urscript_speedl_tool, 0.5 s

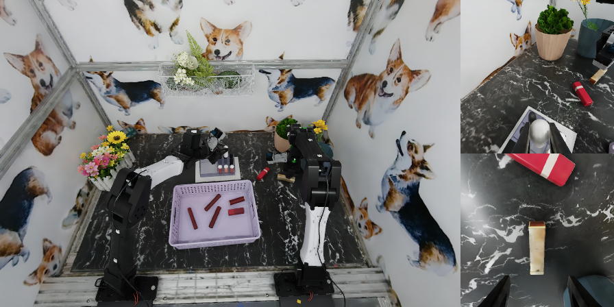R 272 820 575, 0 100 0, 25 0 97, 59. L -25 726 633, 76 38 52, 57 0 -82, 19. Camera 889, 0 77 64, 100 0 0

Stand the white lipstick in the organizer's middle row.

speedl(in_tool([-0.001, -0.002, 0.002, 0.01, 0.00, 0.00]), a=5) # right
rq_move(92) # right
speedl(in_tool([-0.018, 0.003, 0.010, 0.00, 0.00, 0.00]), a=5) # left
rq_move(241) # left
